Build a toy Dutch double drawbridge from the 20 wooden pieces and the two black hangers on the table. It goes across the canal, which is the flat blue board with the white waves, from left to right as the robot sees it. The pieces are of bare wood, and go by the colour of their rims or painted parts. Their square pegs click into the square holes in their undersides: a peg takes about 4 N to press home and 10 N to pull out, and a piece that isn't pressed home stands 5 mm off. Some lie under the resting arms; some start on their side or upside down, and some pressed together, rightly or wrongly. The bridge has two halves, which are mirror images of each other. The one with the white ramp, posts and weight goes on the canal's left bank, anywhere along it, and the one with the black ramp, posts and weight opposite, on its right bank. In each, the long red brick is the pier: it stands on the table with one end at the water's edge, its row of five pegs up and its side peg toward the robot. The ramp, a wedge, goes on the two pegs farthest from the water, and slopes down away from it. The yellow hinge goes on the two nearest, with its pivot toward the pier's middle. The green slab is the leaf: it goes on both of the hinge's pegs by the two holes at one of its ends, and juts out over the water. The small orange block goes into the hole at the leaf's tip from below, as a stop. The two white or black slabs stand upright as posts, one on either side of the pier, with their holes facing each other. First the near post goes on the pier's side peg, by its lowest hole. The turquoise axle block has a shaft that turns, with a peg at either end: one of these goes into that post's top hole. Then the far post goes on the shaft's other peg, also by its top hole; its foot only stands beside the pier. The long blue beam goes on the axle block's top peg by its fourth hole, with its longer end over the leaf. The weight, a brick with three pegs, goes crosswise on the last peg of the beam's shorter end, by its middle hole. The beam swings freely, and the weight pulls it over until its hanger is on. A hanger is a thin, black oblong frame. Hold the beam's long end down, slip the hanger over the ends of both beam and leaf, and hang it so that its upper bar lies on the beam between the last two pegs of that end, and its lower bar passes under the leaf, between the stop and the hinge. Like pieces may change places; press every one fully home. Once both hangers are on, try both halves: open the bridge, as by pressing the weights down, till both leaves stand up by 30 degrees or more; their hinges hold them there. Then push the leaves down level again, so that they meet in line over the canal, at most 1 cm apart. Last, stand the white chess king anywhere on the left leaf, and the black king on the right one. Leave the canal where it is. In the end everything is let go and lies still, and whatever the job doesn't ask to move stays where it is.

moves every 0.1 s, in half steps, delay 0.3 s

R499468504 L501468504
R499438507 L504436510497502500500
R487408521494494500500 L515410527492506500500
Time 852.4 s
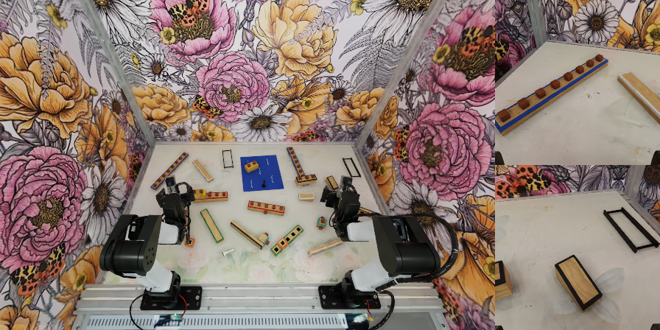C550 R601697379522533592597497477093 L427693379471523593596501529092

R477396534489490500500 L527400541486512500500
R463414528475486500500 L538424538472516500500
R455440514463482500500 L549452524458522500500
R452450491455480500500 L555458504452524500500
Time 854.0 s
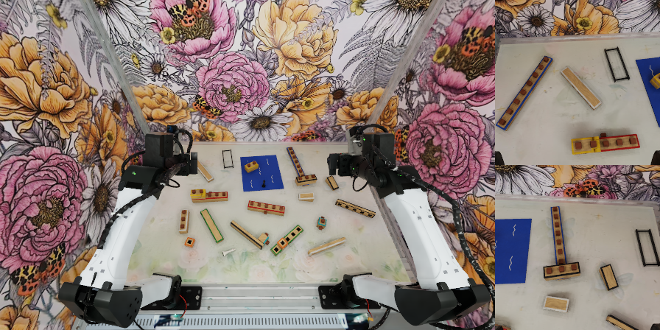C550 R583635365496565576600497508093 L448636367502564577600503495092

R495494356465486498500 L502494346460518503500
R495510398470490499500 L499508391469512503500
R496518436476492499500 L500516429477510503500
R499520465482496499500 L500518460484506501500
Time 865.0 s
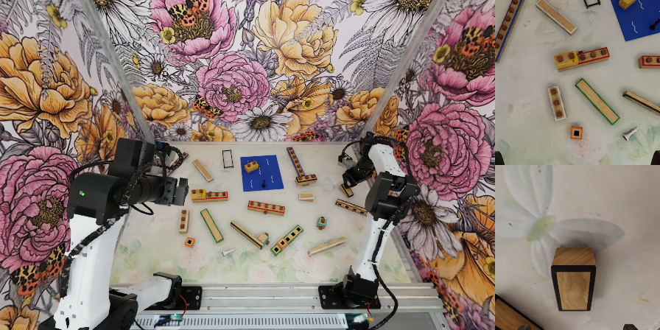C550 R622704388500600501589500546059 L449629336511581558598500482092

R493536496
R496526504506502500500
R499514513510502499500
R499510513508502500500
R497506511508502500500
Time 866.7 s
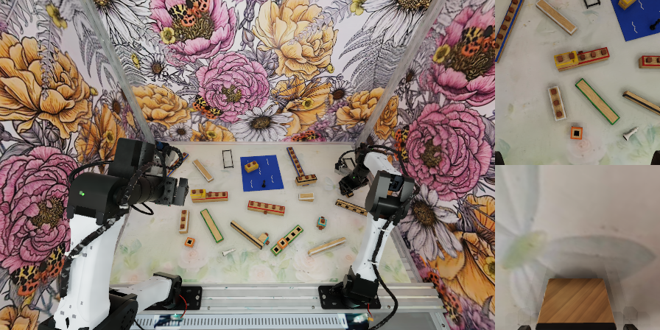C550 R622716387500600501589500546059 L449629336511581558598500482092

R494496500
R494494500
R494494503
R494494503
R494494503
R494494503
R494494503
R494494503
R494494503
R494494503
R496494501
R499494501
R499494501
R499494501
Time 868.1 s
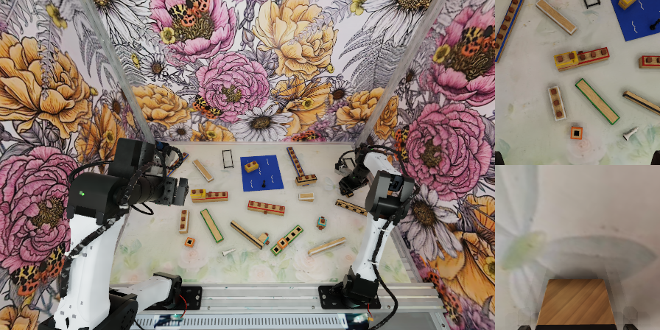C550 R622716387500600501589500545059 L449629336511581558598500482092

R496494501
R497494503
R499494501
R499494501
R499494501501500501460
R499494501501500501460
R499494501501500501462
R499494501501500501470
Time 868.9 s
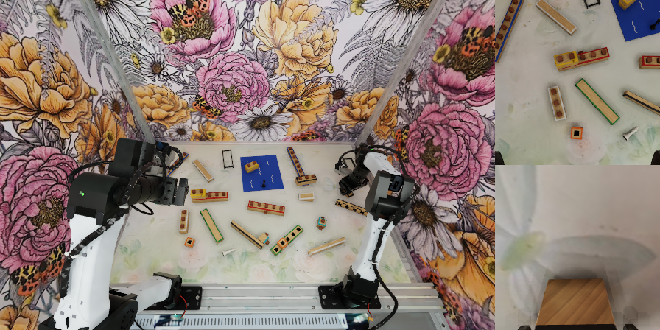C550 R622716387500600501590500544039 L449629336511581558598500482092

R496494501501500501470
R496494501501498501470
R496494501
R499494501
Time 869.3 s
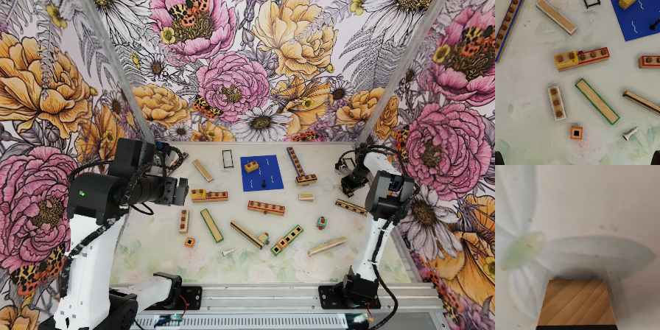C550 R621716387500600501590500544031 L449629336511581558598500482092

R499494501
R499494501
R497494503
R496494501
R496494501
R499494501
R499494501
R499494501
R496494501
R496494501
R496494501
R499494501
R499494501
R499494501
R499494501
R500494500
R500494500
R500494500
R499494501
R499494501
R500494500
R500494500
R500494500
R499472501
R500450503
R470424504501492499490
R441408503501484499490
R397410490500472500490
R366414484499464499490
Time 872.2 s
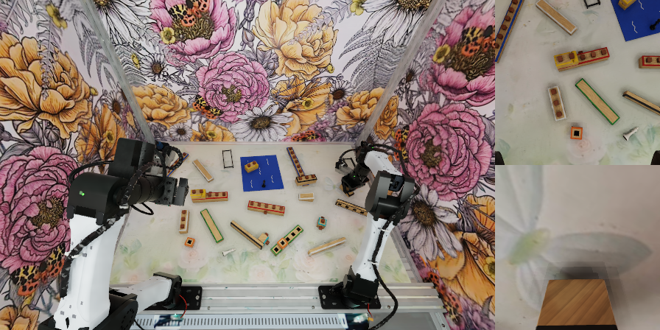C550 R621712388500600501590500544031 L449629336511581558598500482092

R356426474499460499490
R357438467499460499490
R364454457497458497490
R369464450496458499490
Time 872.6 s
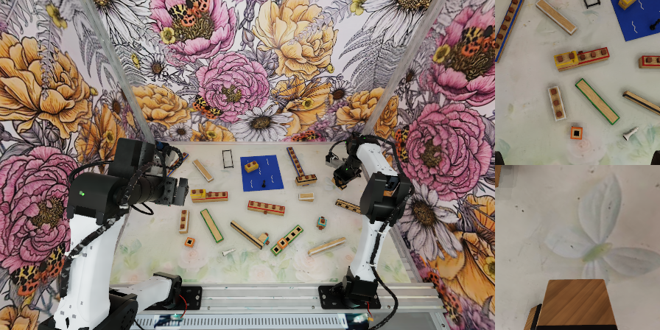C550 R602699388499600502580499560031 L449629336511581558598500482092

R366480444494456497490
R366490444496456496490
R367502440497454497490
R370510440499454496490
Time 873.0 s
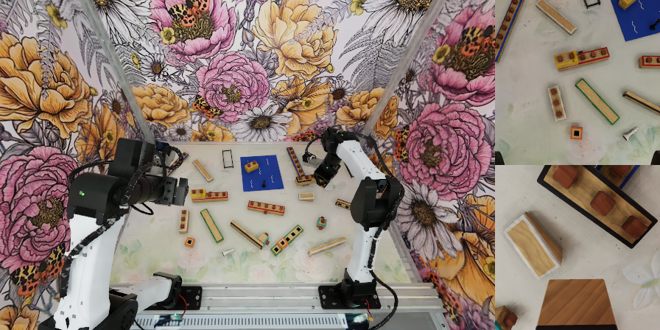C550 R577691382499600503564499577031 L449629336511581558598500482092

R377518442501456496490
R380524447504456499490
R397528453506462497490
R412530460507468499490
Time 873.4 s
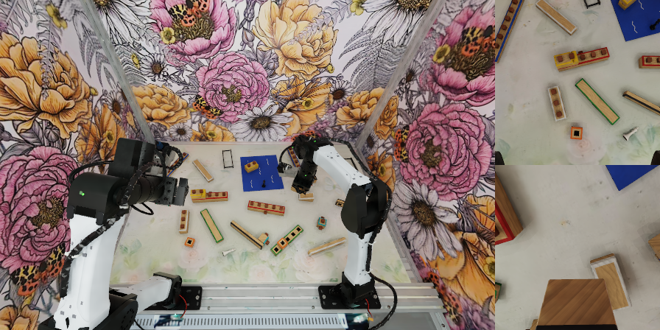C550 R554693371499600499541501591031 L449629336511581558598500482092

R446536477508478500490
R470544490507486499490
R490532504508494500490
R497514514508498500490
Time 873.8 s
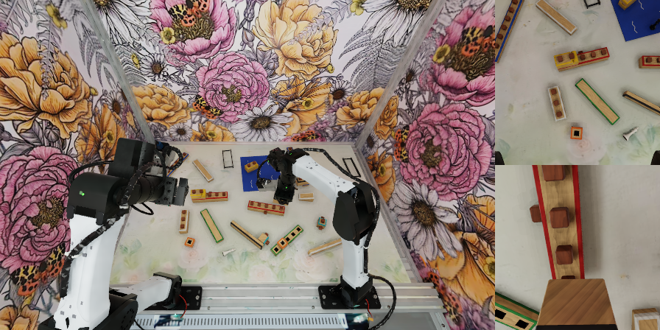C550 R537698362500600498522502598031 L449629336511581558598500482092

R499504516508500500490
R500502511507500499490
R501502510
R503502508
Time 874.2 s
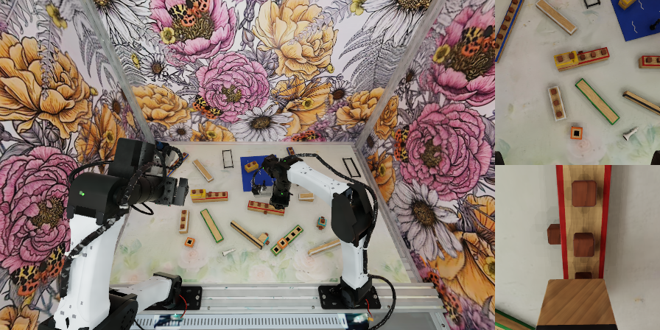C550 R536702361499600499520501598031 L449629336511581558598500482092

R504502507
R504502507
R504502507
R504502507
R504502507
R504502504
R504502504
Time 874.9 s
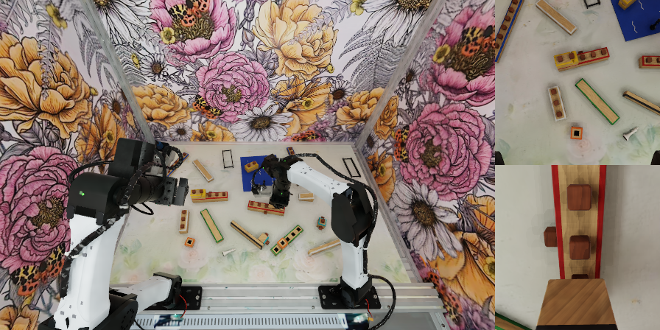C550 R536702362499600500520500598031 L449629336511581558598500482092

R503500503
hold
hold
hold
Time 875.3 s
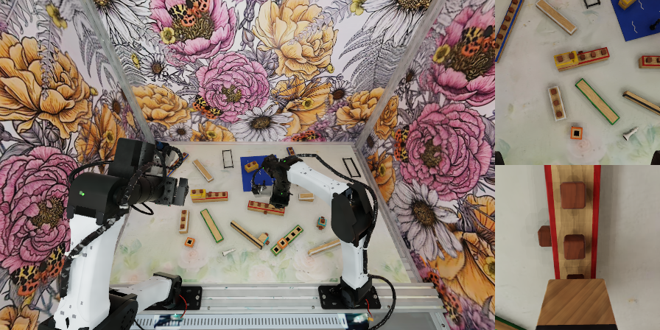C550 R536702362500600501520499598031 L449629336511581558598500482092

R504504499
R506508497499500496490
R506508497
R506508497
R508512497497500494490
R507512496
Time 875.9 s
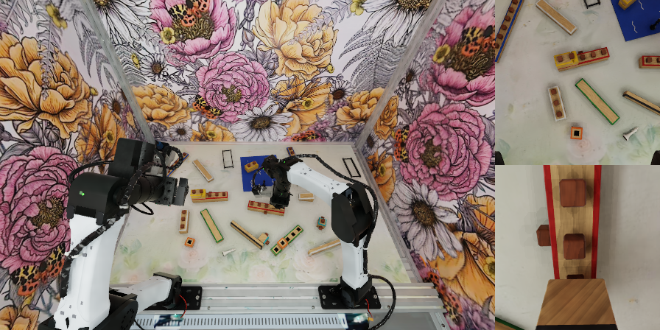C550 R536703362501600502520498598031 L449629336511581558598500482092

R506510497
R504510496
R504510496
R504510496
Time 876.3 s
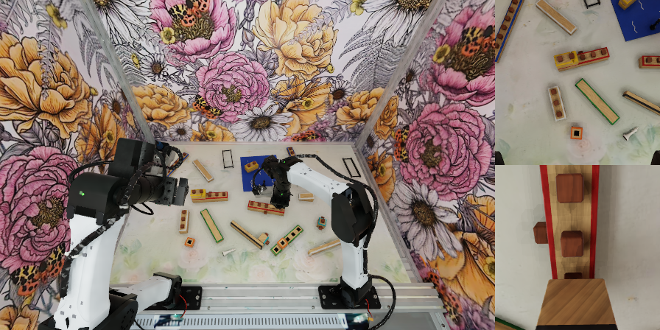C550 R537703362502600502520498598031 L449629336511581558598500482092

R504510496
R503510494
R503510494
R504510496
R504510496
R504510496
R503510494
R503510494
R503510494
R504510496
R504510496
R503508497
R501508496
R501508496
R501508496
R503508497
R503508497
R503508497
R503508497
R503508497
R501508496
R501508496
R504510496
R504510496
R503508497
R500506500
R500504500
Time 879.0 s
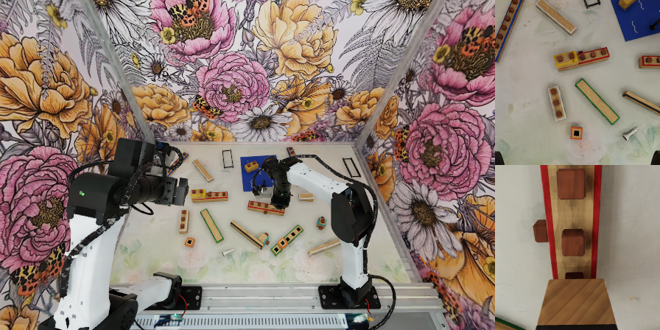C550 R538704362503600501520499598031 L449629336511581558598500482092

R500504500
R499504501
R499504501
hold
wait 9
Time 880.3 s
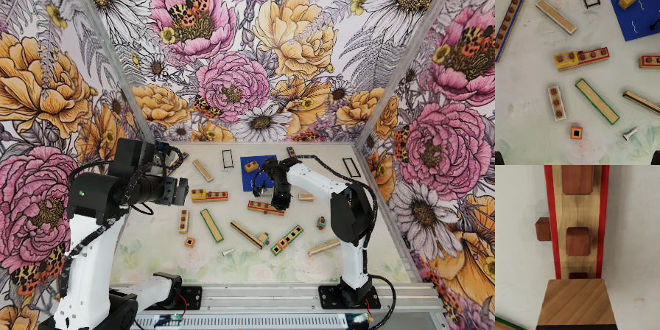C550 R538705361504600500520499598031 L449629336511581558598500482092

R499498501
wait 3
R500500500
R499502501499500499490
R499504501
R499506501
R499504501
R499506501499502499490
R500506503
R500506503
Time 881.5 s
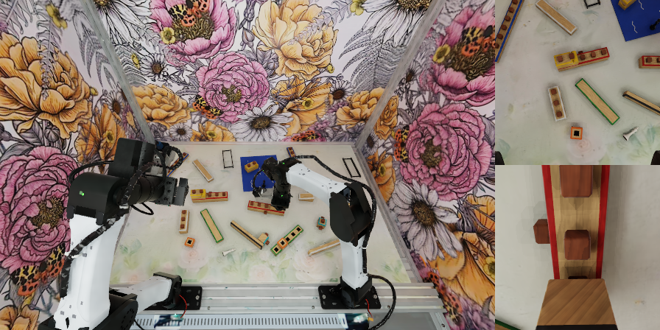C550 R538705362504600500519499598031 L449629336511581558598500482092

R500506503
R499506501
R499506501
R500504500
R501496501
R501494501
R500494500
R500494500
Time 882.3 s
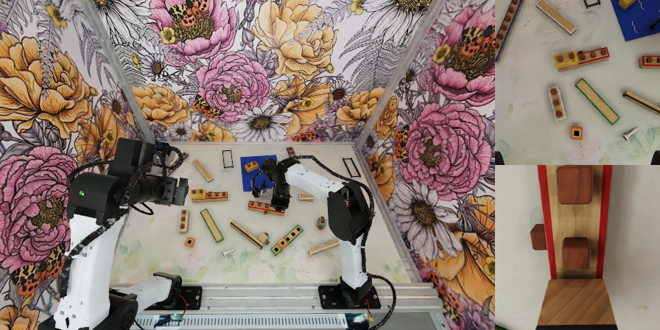C550 R538707362505600499520500598031 L449629336511581558598500482092

R500494500
R500494500
R500494500
R500494500
R500494500
R500496500
R500496500
R501496501
R500494500
R500496500
R500496500
R500496500
R500496500
R500496500
R501496501
R500500500
R500506500
R503522494497500497490
R507538490493500496490
R511552483490500493490
R514564477484500490490
R517568475489500489490
R518574470492500486490
R518574470487502493490
R518572470479502499490
R517568472472502494490
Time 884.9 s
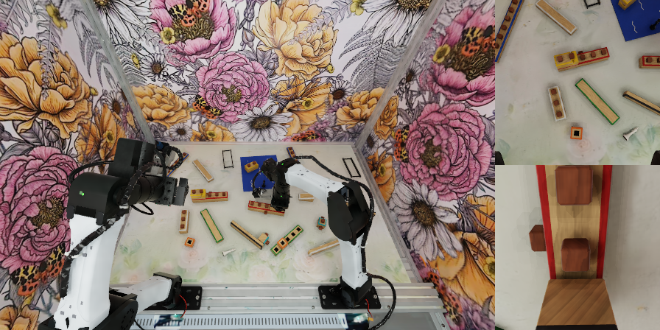C550 R538707362504600500519499598031 L449629336511581558598500482092

R514568472466500489490
R514564472473500482490
R516564470483498474490
R517564472487500482490
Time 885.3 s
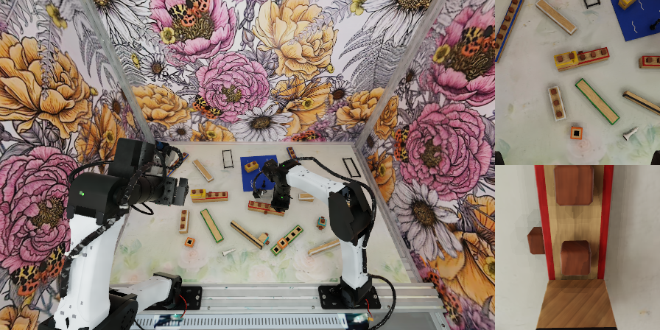C550 R538708362503600498520502598031 L449629336511581558598500482092

R516564470489500489490
R510546479492500494490
R504528487497500497490
R501512496500500500490
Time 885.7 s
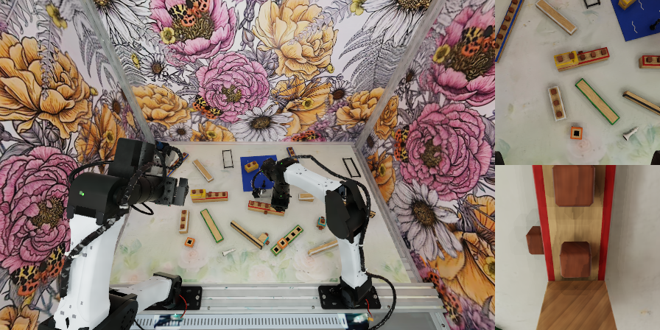C550 R538708362505600497520502598031 L449629336511581558598500482092

R499496501503500503490
R499496501
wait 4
R499498501503500503526
R499498501503500503526
R499498501503500503522
R497494500
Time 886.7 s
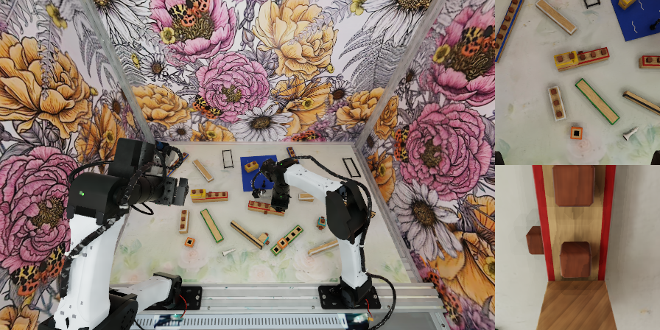C550 R538708362506600498520501598033 L449629336511581558598500482092

R497492500
R499490499
R499466501 L513504527500506500500
R496444501500500500500 L525508554500512500500
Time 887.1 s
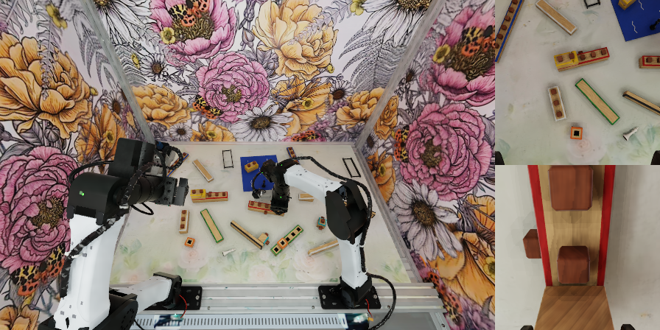C550 R538709362505600498520501598056 L449629336511581558598500482092

R496420501 L545518596501522499500
R496406499 L562522627503530497500
R504432487 L575530646506536497500
R510458482493500496500 L579534650509538494500
R510476482493500496500 L580532643516540493484
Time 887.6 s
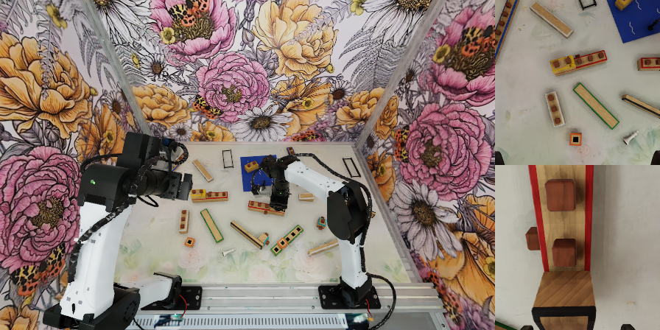C550 R536701364504600501520499598056 L453633346514583555597499476092

R504480487 L580532640517540492484
R501482493 L583540637518540490473
R500484494 L584550636517540492481
R500484494 L583560629518540490490
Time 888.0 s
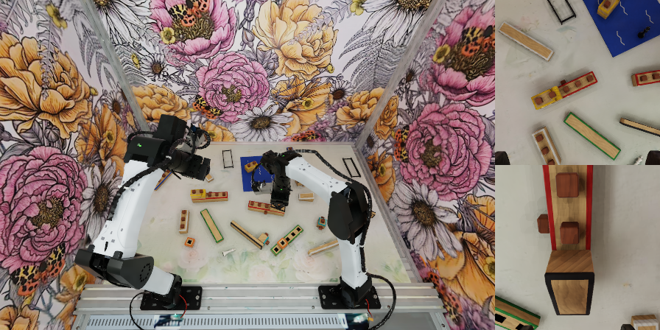C550 R537698363505600498520501598056 L464644369523584549592498461077

R499484496 L582566625518542490500
R500484497 L580572618520542489500
R499484496 L582578613520542489500
R499484496 L582586605521542487500
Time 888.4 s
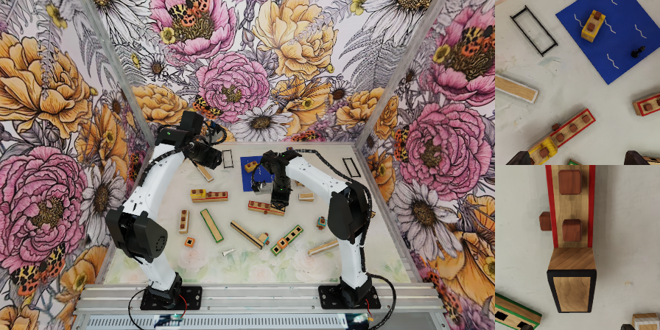C550 R537698362506600498520501598056 L475658388533583545584496445059

R499484496 L582588599521542487500
R500484497 L580596589520540486500
R500484497 L579600582521540485500
R499484496 L575600570521538485500
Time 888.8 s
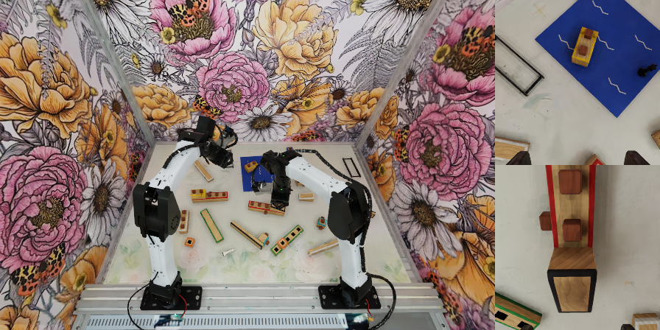C550 R537698362506600498520501598056 L484677404543581540573495432059

R499484496 L572596561521538485500
R499484496 L568574551521530487500
R500484497 L565554545520524489500
R500484497 L549518530516516490500
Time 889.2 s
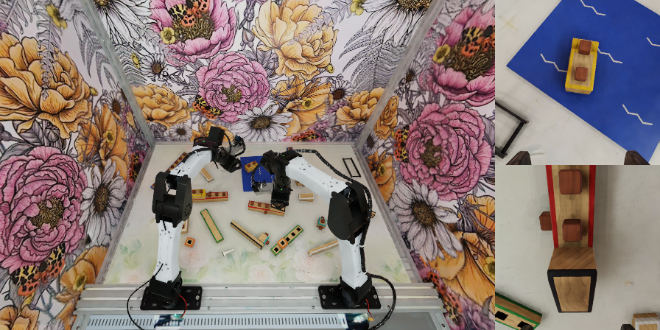C550 R537698362506600498520501598056 L493699414552578535561495421059

R500486497 L534492523513512490500
R499488496 L520482514510508490500
R499488499 L514482511509506492500
R499488499 L510490507506506494500
